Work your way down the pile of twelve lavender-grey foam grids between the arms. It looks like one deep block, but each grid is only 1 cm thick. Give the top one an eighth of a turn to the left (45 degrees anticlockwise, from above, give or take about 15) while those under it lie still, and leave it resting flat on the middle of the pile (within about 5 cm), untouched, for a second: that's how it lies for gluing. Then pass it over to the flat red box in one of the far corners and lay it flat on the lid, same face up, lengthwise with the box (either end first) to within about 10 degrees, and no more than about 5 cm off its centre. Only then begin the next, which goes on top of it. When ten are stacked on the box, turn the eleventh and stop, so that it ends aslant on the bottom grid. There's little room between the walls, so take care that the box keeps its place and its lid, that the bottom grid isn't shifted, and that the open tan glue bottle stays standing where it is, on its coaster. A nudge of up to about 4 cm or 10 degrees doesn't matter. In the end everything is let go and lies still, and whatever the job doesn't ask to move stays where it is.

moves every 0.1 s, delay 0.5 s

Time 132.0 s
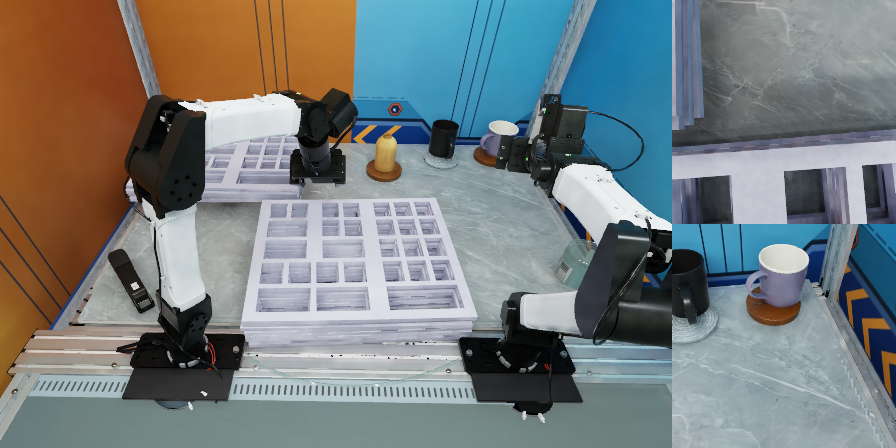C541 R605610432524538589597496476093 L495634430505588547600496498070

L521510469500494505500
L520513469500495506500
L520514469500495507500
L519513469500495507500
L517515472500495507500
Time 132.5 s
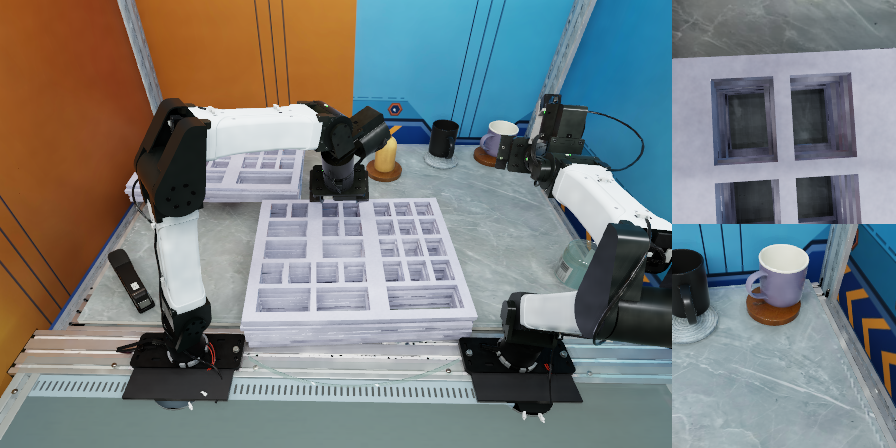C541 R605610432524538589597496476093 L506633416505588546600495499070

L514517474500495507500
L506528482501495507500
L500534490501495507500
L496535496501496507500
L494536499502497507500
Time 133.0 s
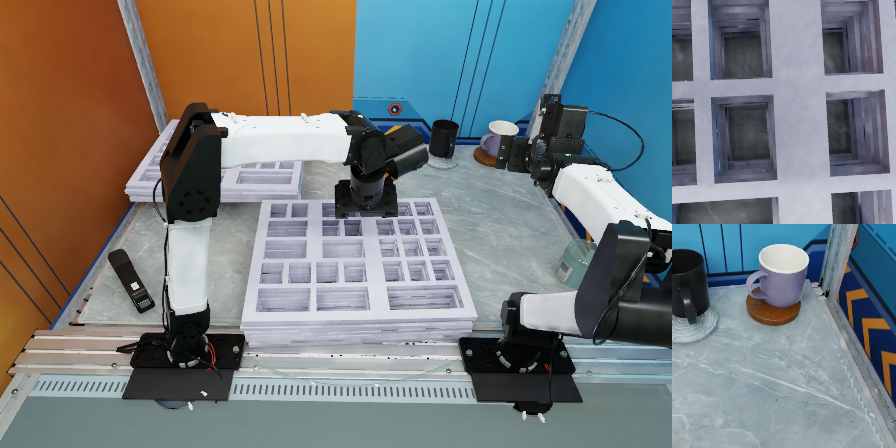C541 R605610432524538589597496476093 L519633403506589546600493499070

L496535500502498507500
L496533500502499507500
L496530500502499506500
L495529499502499506500
L494527499502499506500
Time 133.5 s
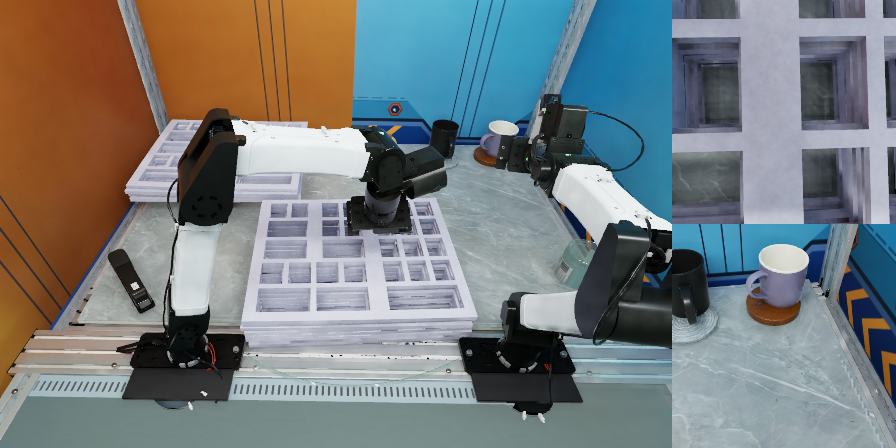C541 R605610432524538589597496476093 L523637396504589545600494502070

L495526499502499507490
L494526499501499507490
L494526499501499507494
L492524499501499507500
L492522499501499507500
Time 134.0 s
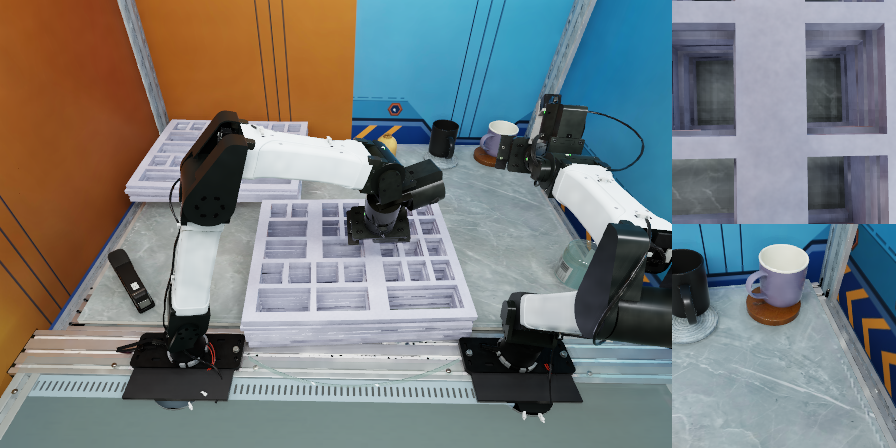C541 R605610432524538589597496476093 L523643396504589545600494503070

L492520499501499507500
L492520499501499508500
L491520499501499508500
L492517498501499507500
L494510498501500504500
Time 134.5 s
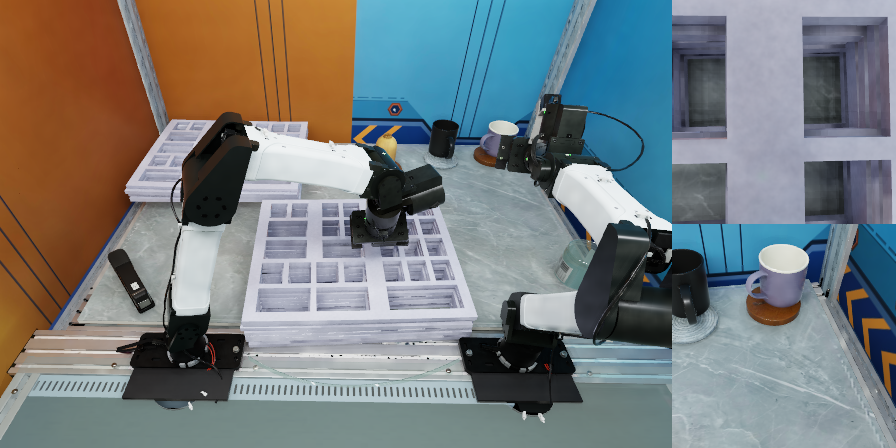C541 R605610432524538589597496476093 L523645397504589546600494503061

L498502500
hold
L500498501
hold
hold
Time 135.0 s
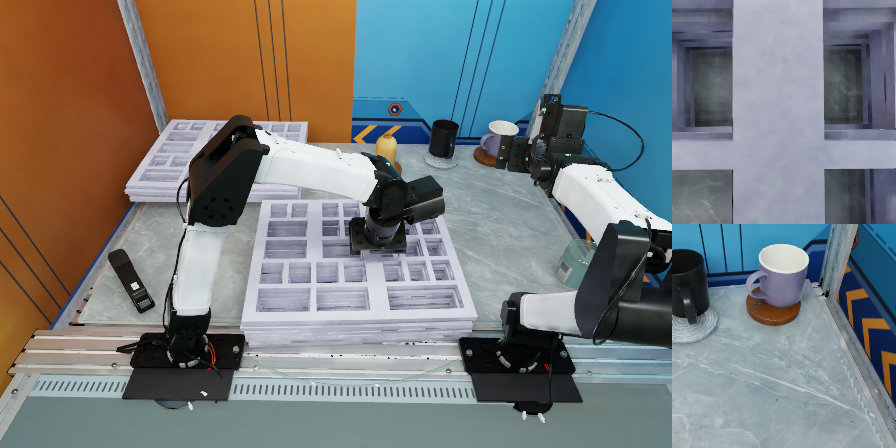C541 R605610432524538589597496476093 L522650396499589546600499504061

hold
L500499500500500500460
L500499500500500500460
L500499500500500500460
L500499500500500500469
L500499500500500500469
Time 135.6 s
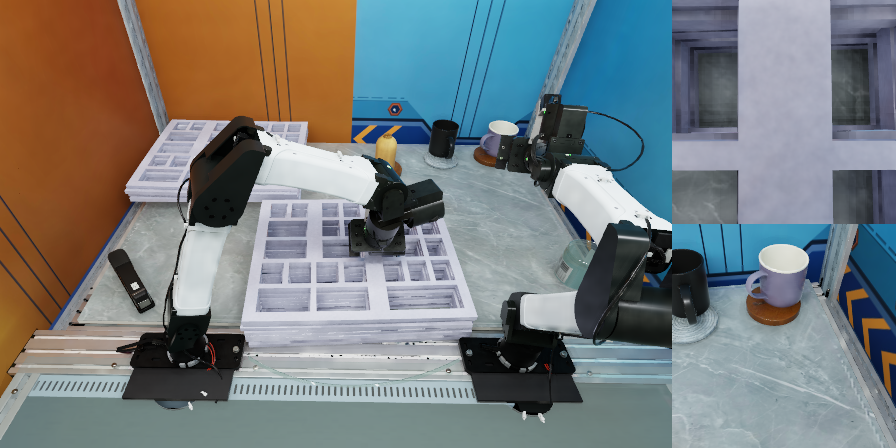C541 R605610432524538589597496476093 L522651396499588547600500504061

L500499500500500500469
hold
hold
hold
hold
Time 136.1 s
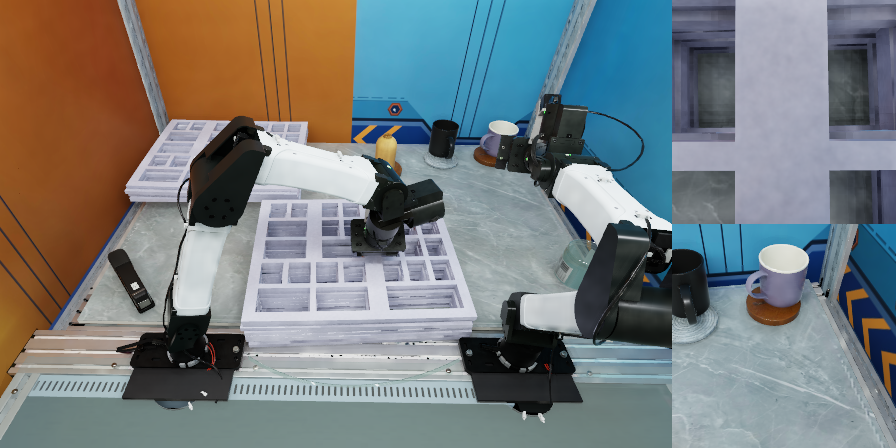C541 R605610432524538589597496476093 L522651396499588547600500504032

L499492501500497500490
L498484502500495500490
L496480505500488500490
L494479509500482500490
L490489510499478501490
L484499511499475503490
L480505512499473505490
L480504512499473504490
L483502511499473503490
L484501510499473503490
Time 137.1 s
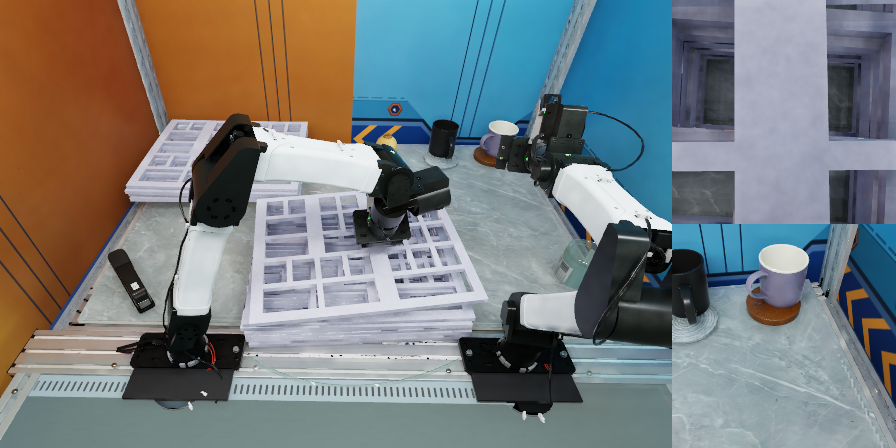C541 R605610432524538589597496476093 L523645397498588547599496511032

L485504508499473503490
L485508506499473503490
L485512503498478504490
L487513501498483504490
L489513499497488503490
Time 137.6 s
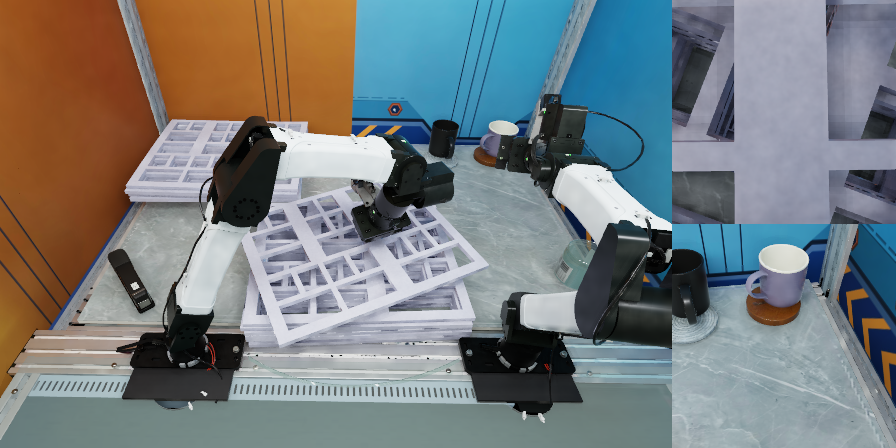C541 R605610432524538589597496476093 L520644402483589543590497543032

L491510498497492503490
L493510499497494502490
L493513499496496503490
L493514498496497503490
L493514498496497504529
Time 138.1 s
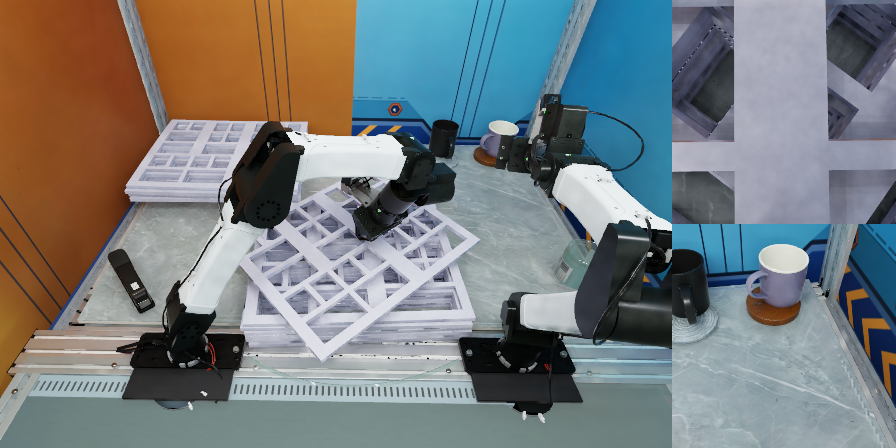C541 R605610432524538589597496476093 L518646405472588538576496564032

L493513498496498503529
L494511499496498503526
L494510499496498503500
L495509499496498502500
L495509499496498502500
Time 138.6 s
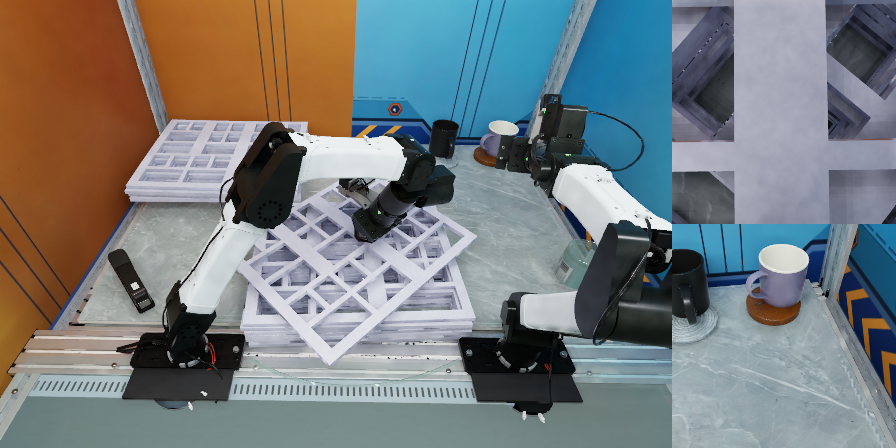C541 R605610432524538589597496476093 L518647405471588538574496568033

L496509498497498503500
L497507497498501502500
L499504497498503502500
L500500498499503501500
L503497499
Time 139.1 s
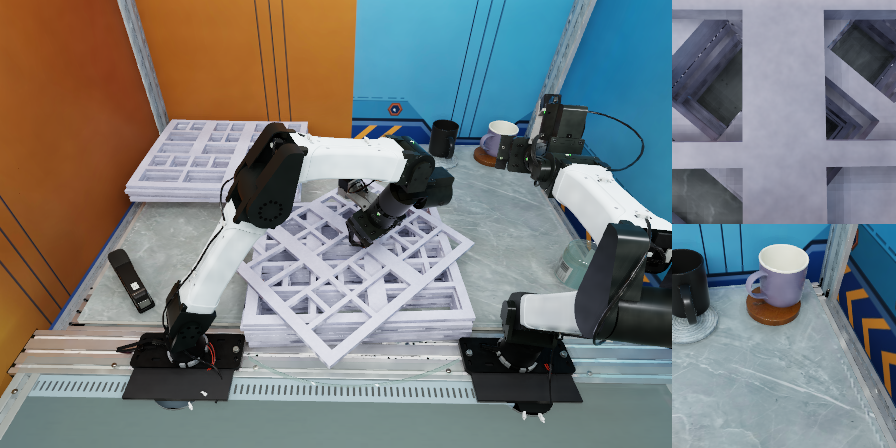C541 R605610432524538589597496476093 L517648405470588537573496568060

L503497500
L503497500
L503497500
L503497500
L503497500
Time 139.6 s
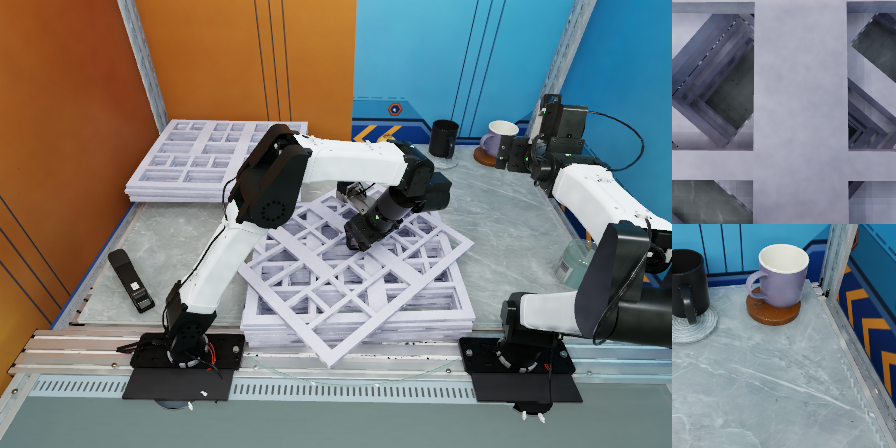C541 R605610432524538589597496476093 L516651405467588534573500569060

L502497500
L502497500
L502497501
L502497501
L502497501
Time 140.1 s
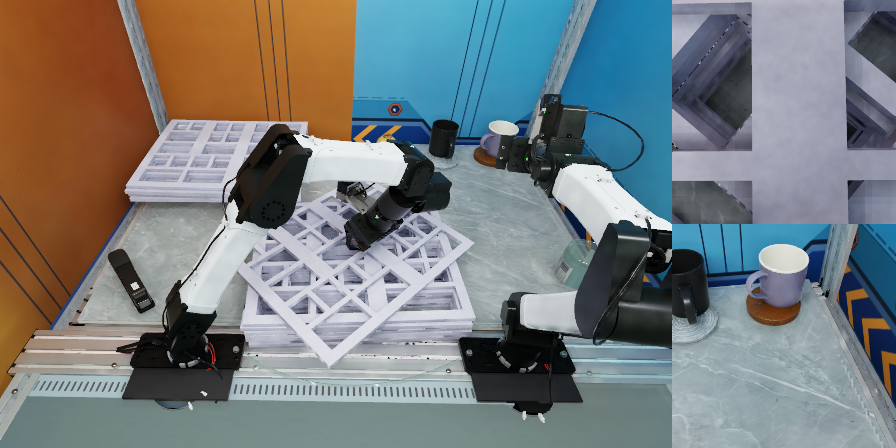C541 R605610432524538589597496476093 L516651405467588534573501568060

L501497501
L501498501
L501498501
L501498501
L500498500
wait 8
L500499500500500500460
L499499500500500500460
L499500500500500500460
L499500500500500500469
L499500500500500500469
